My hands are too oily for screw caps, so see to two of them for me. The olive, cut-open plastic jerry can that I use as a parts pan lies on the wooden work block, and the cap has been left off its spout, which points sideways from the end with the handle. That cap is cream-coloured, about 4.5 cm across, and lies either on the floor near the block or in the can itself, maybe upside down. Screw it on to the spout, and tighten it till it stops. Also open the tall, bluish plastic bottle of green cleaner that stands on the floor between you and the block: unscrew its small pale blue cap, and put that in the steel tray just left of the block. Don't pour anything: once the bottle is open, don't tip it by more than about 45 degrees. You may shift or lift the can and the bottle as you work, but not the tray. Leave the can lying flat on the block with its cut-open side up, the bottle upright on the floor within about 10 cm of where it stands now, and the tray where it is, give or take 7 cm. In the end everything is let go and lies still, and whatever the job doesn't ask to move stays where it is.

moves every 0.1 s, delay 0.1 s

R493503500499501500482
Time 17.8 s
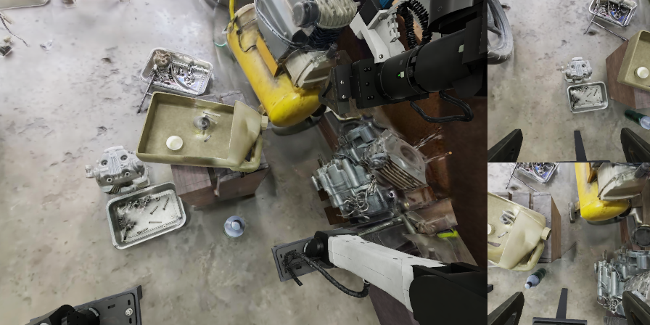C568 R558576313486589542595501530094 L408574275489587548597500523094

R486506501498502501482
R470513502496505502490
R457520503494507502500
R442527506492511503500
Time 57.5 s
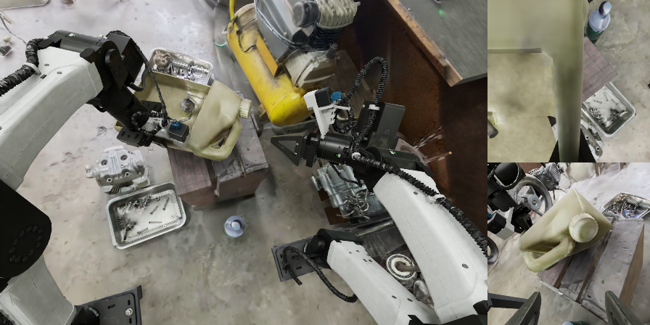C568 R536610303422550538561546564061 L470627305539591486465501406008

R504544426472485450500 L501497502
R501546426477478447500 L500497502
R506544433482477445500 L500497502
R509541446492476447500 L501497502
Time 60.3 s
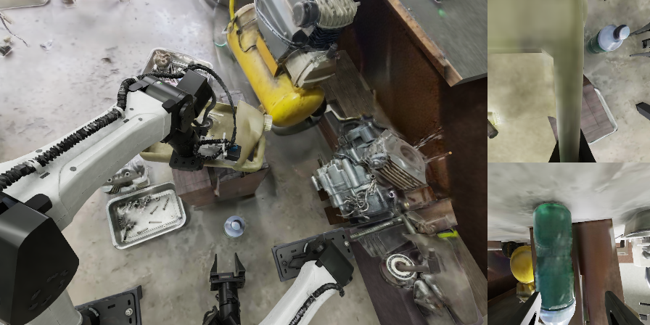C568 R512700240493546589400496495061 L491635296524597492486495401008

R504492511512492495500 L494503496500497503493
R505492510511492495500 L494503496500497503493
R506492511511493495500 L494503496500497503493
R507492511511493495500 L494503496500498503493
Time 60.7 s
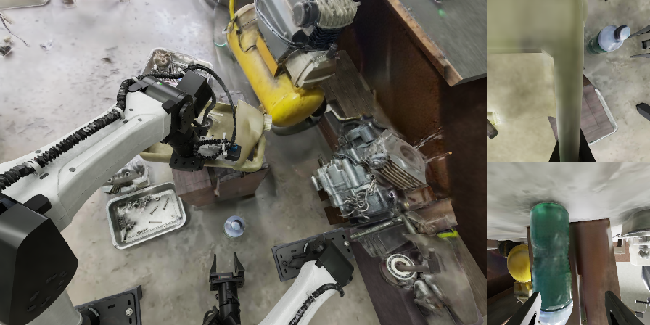C568 R511700240492545589400495494061 L491635296524597493487496401008

R507492511511493495500 L494503496499498504493
R507492511511493495500 L494503497499499504493
R507492512511493495500 L494502497499499504493
R507492512511493495500 L494502497499499503493
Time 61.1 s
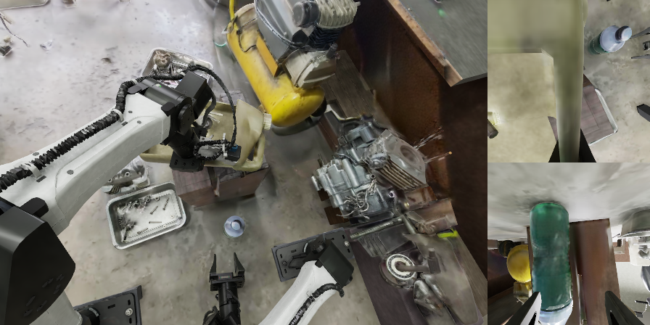C568 R511700240491545589400495492061 L491636296524597494488497401008

R507491511510494495500 L494502497499499503493
R505491510510495495500 L493502496499500503493
R506491509509495495500 L493502496499500503493
R506491509509495495500 L494502497499500503493
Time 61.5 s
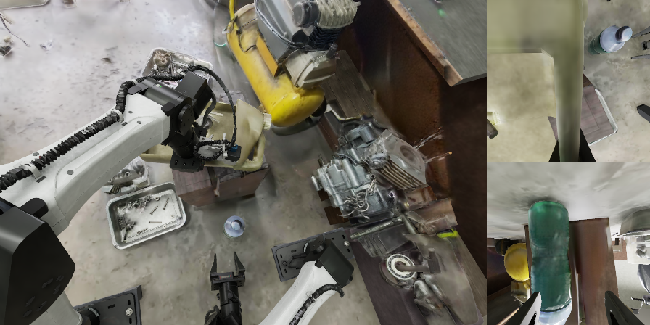C568 R511701241490544589400496491061 L491636296525597494488497401008

R506491509509495495500 L494502497498500503493
R506491510509496495500 L493502497498500504493
R506491510509496495500 L494502496498500504493
R506491510509496495533 L494502497498500503540
R506491510509496495533 L494502497498500503540
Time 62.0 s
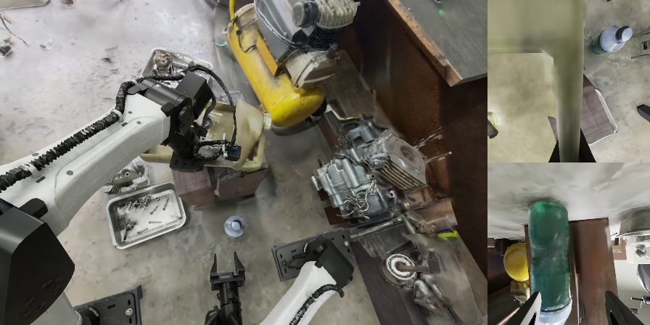C568 R511701241490544589400496491077 L491636296525597494488497401019

R506491510509496495517 L494502497498500503540
R506491508508496495500 L494502497498500503540
R504492505506497496500 L494502497498500503533
R502494503504498498500 L494502496498500503514
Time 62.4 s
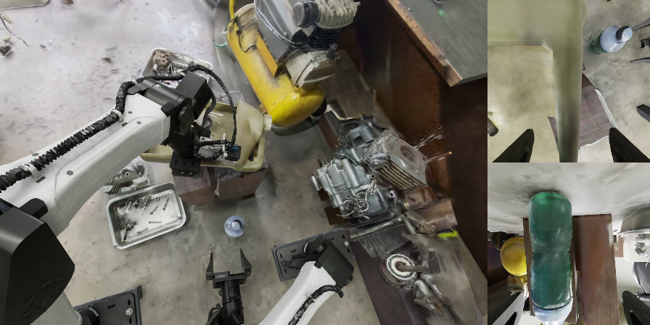C568 R512699242489539591401500488094 L491636296524597494488497401085

R501496502 L495502496498500503500
R502497502 L496502496
R502497502 L497502497
R502498501 L496497497
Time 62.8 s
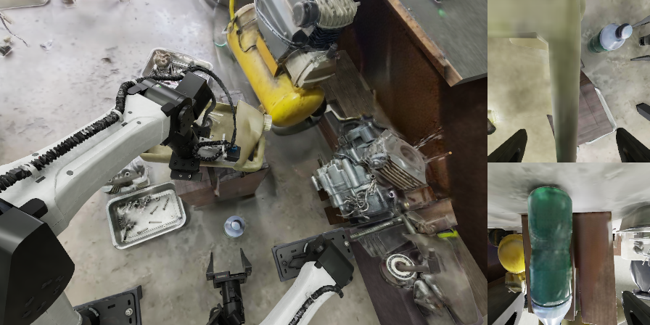C568 R512699243488538592401501487094 L490636296523597494488496401085

R502498501 L495493498
R502498501 L493482499
R501498501 L492470501
R501498501 L493459501501502501500
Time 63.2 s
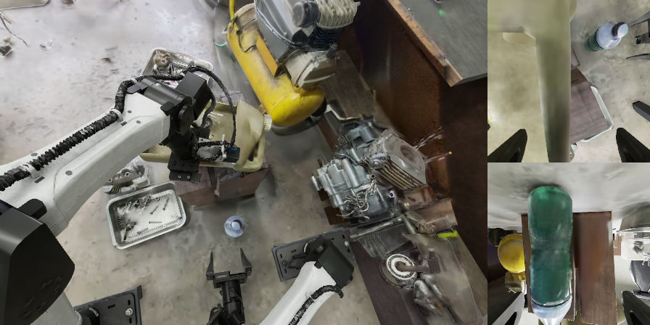C568 R512699243488538592401501487094 L490633295522597492488494401085

R501498501 L492454498501503501500
R502498501 L500458485502510503500
R502498501 L509463473503515505500
R502498503501501500500 L524478458504524507500
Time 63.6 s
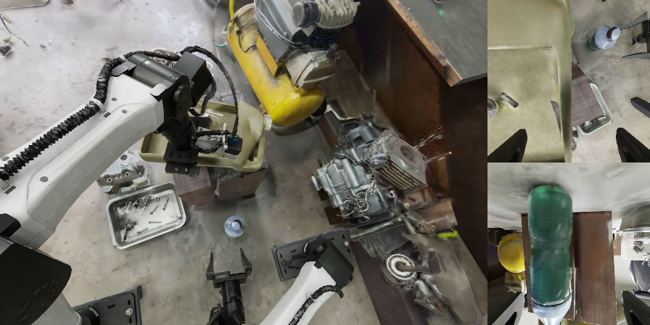C568 R512699243488537592401501487094 L490622294520598493484497401085

R502499505501502500500 L539489447505531508500
R503499510500505500500 L543508445506533508500
R505500514500508500500 L537525447505532510500
R506500520500511500500 L532542459506529509500
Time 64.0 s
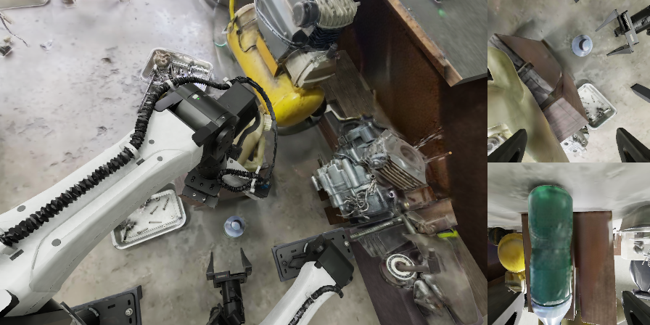C568 R513699244489537592401501488094 L504623274509599491453496412085

R506501523500513500500 L533552470509527506500
R508501526500514500500 L529560480509524504500
R508501526500515500500 L527565486508521503500
R509501526500516501500 L522566496506516502500
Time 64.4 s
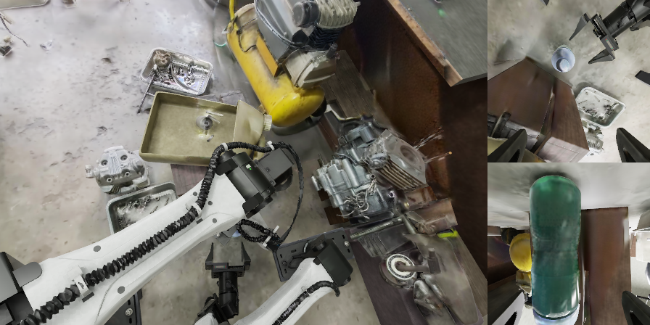C568 R513699251502537593400501501094 L513637262501600494432497427085

R510501527500516501500 L517566501505513501500
R511500526500515500500 L512555505505509500500
R511500524500515500500 L509546505504507500500
R510501521500513501500 L508532505504506499500
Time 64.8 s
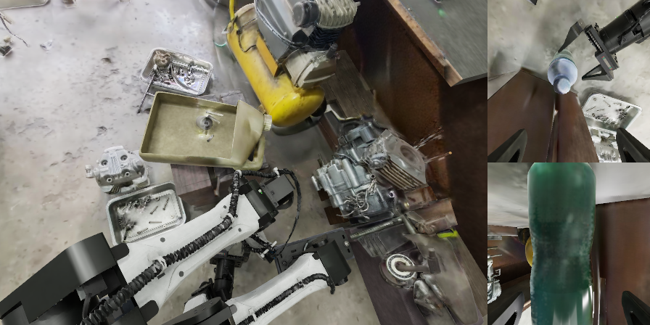C568 R515699259516537591401501517094 L515653261499600497426497433085

R510500519500512500500 L506524503503505500500
R510500515500510500500 L503518501502504501500
R509500512500508500500 L502516500501504501500
R507500508500506500500 L500515499500503502500
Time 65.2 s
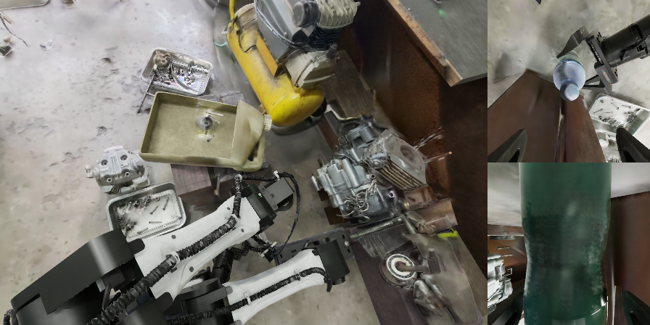C568 R517699264525537590404501526094 L517655262502600499425501434085

R506500506500505500500 L498515499500503503500
R505500504500504500500 L497515499499503503500
R505500503500503500500 L498515498499503503500
R505500503 L498515498499503503500
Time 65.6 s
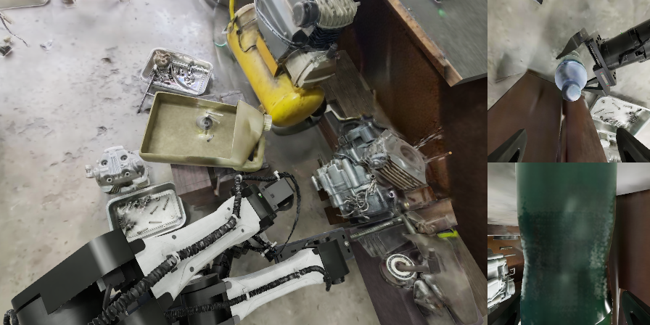C568 R518699265526537589404501528094 L517655262502600499425501434085

R505500503 L498514499500503503500
R505500503 L498514499500503503500
R505500503 L498514499500503503500
R504500502 L498514499500503503500
R504501502 L498514499500503502500
R504501502 L498513498500503502500
R504500503 L498514498499503503500
R504500503 L498513498499503503500
R504500502 L498513499499503503500
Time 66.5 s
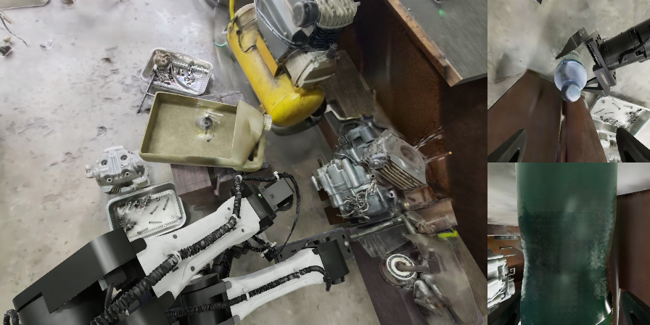C568 R518699265526537589404501528094 L517656262502600499425501434085

R504500502 L498513499500503503500
R504500502 L498513499500503503500
R504500503 L498512499500503503500
R504500502 L498512498499503502500
R505500502500503500500 L498513499499503502500
R504500502 L498513499500503503500
R505500503500503500460 L498513499500502503500
R505500503500503500460 L498513499500502503500
R505500503500503500460 L498513499499502503500
R503501502500502501460 L498513498499502502500
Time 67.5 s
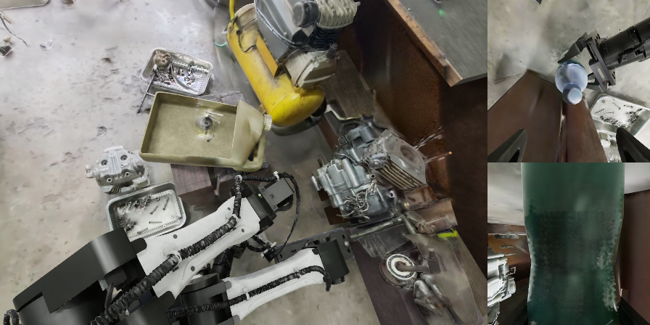C568 R518699265527537589404502528068 L517656262502600499424501434085

R503501503500502501460 L498513499499502502500
R503501503500502501460 L498513499500502503500
R503501502 L499516499500502503500
R502501502 L500519499500502503500
R502501502 L502526499500502502500
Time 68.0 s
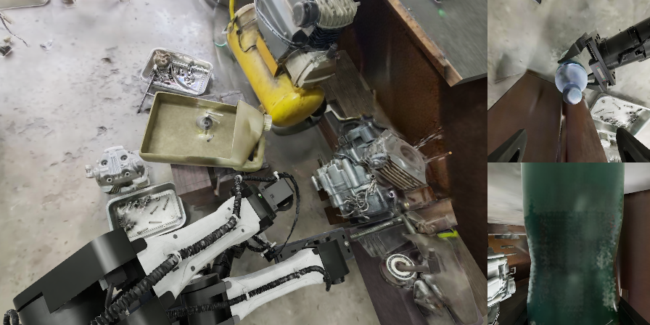C568 R518699265527537589404502528068 L517656262501600499424501434085

R502501502 L504532500500502502500
R502501502 L504538500
R503501502 L503541499
R503501502 L502539498
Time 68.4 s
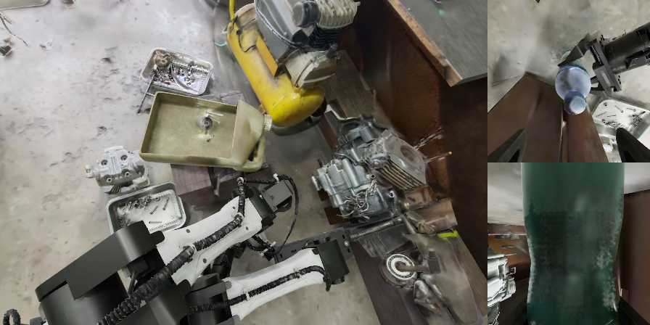C568 R518699265527537589404502528068 L518663262501600499424500435085

R502501502 L500536498
R501501502 L499530498
R501501502 L498527498
R501501502 L498523498
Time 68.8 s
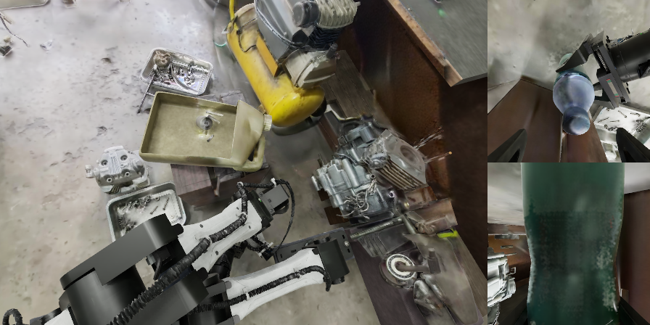C568 R518699265527537589404502528068 L519669262501600499424500435085

R501501502 L498521498
R501501502 L498519498
L498517498
L497516498
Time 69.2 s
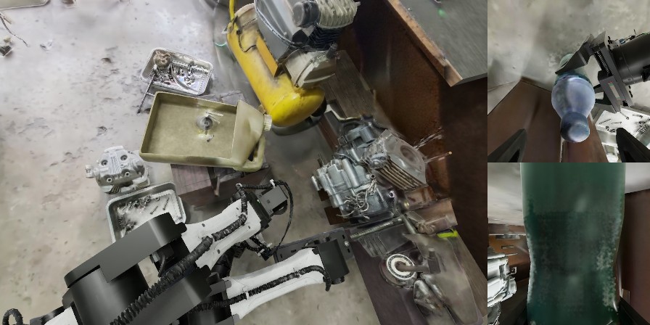C568 R518699265528537589404501529068 L519670262501600499423500436085

L497516498
L497516498
L497516498
L497515498
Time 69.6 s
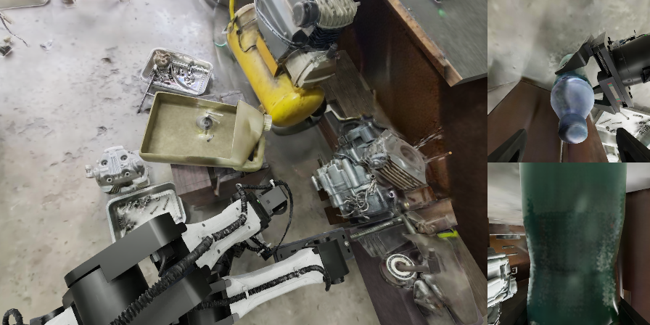C568 R518699265528537589405501530068 L519671262501600499423501436085

L497513498
L498508498
L500503499
L499503498
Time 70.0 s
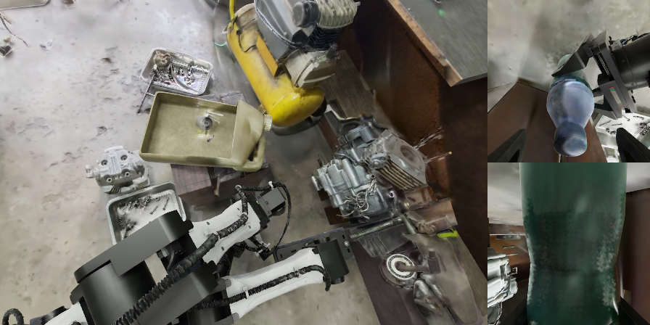C568 R519699265528537589405501530068 L518674262501600499423500436085

L499503498
L498503498
L498503498
L498503498
L498503498
L498503498
L498503498
L498503498
L498502499
L498501499
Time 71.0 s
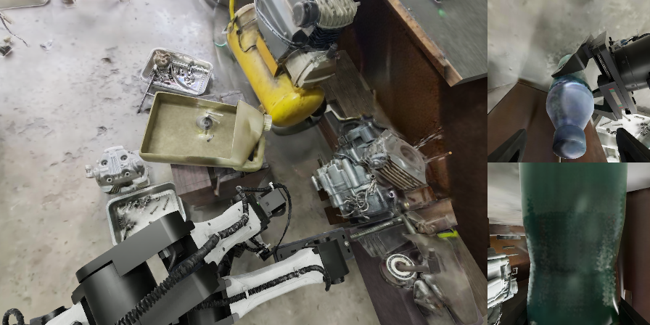C568 R519699265528537589405501530068 L518674262500600499423500436085

hold
hold
hold
L498501502499500501460
L498501504499500501460
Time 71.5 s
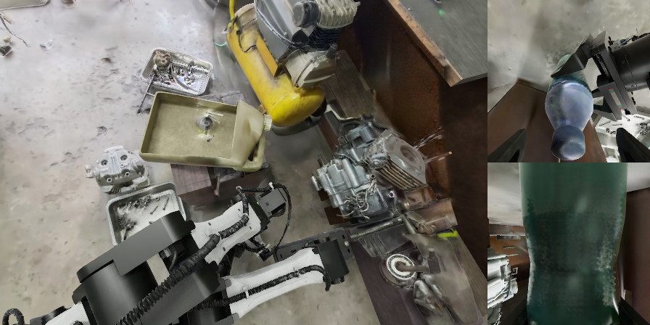C568 R519699265528537589405501530068 L518674261500600499423500436066

L498501504499500501460
L499499504500500500460
L500497503500500500463
L497497500499500501472
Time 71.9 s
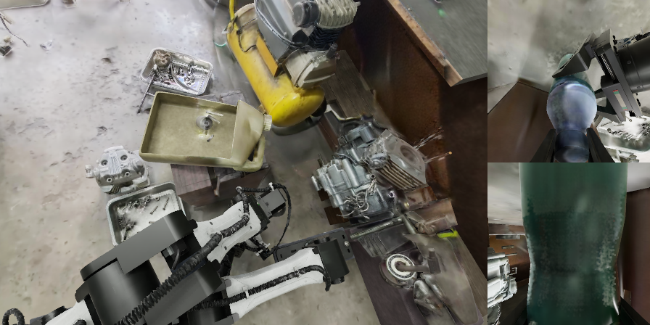C568 R519699265528537589404501529068 L519675262500600501423500436029

L497497501499500501472
L497497501499500501472
L497497501
L497497500
R497501499 L495497501
R494501500 L492497501
R489501500 L487497502
R487500502 L482497502
R485500502 L480497502
R483500502 L480497502
R485500501 L483497501
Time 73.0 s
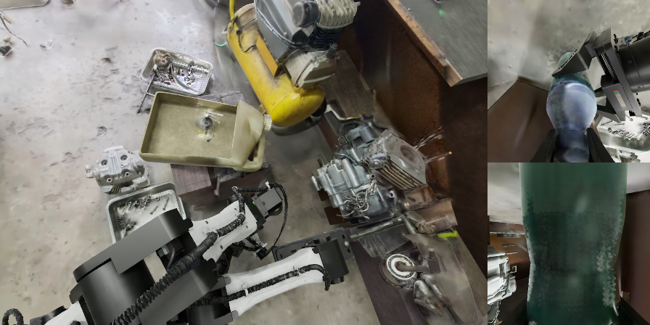C568 R517699266530537588405505531068 L517675263501600501423502437029

R487501501501499503490 L485498500498500502490
R488501501502499504490 L487498500498494502490
R488501501502499504490 L487498500497488502490
R488501501502499505490 L488497500497477502490
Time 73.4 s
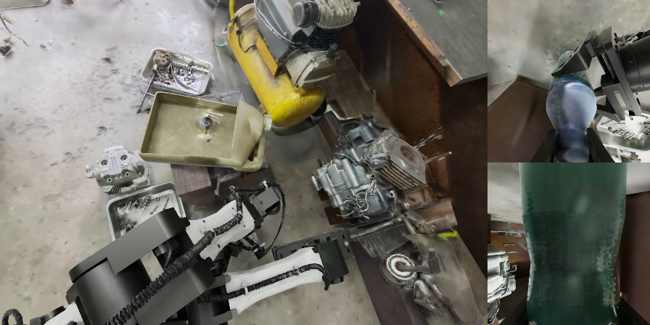C568 R517698266531537587405506531068 L516675263501600501423502436029

R488501500502498505490 L488497499497468502490
R488501500502498505490 L488497499497455502490
R488501501502499505490 L488498499497447502490
R489501501502499505490 L488498499497438502490
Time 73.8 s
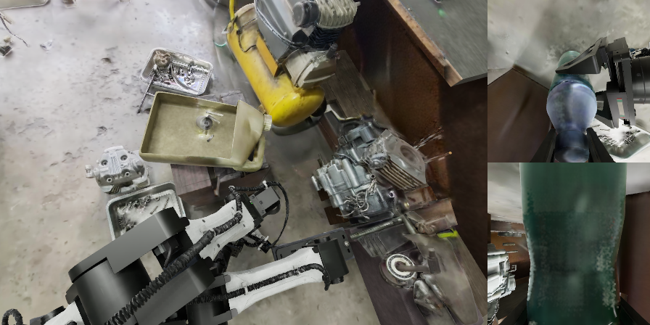C568 R517698266531537587405506531068 L516675263502600502447502415029

R489501501502499505490 L488498499497432502490
R489501501502499505490 L488498498497431502490
R490501501502499505490 L488498497496432502490
R490501501502499506490 L488498496496440502490
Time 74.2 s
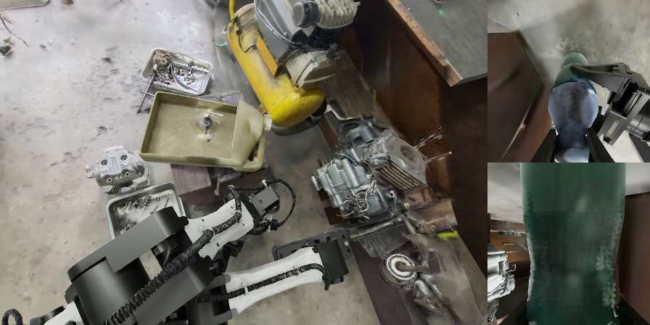C568 R517698266531537587405507531068 L516675264502600503505503400029

R490501501502499506490 L488498495496447502490
R490501501502499506490 L489498494496457502490
R490501501502499506490 L489498494496466502490
R490501501502499506490 L489499493496477502490
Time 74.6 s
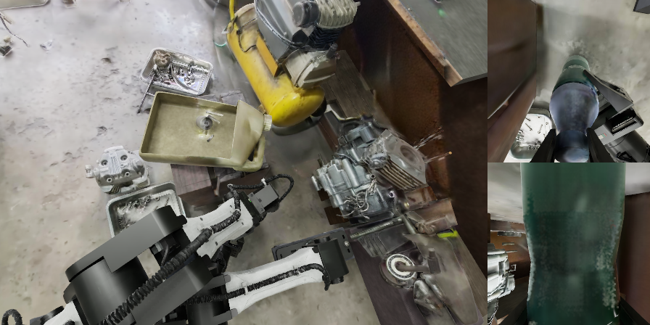C568 R517698266531537587405507531068 L516675265502600503547502412029

R490501501502499505490 L489499493496485503490
R490501501502499505490 L489496493496491503490
R490501501502499505490 L489493493496495503490
R490501501502499505490 L489487493496497503490
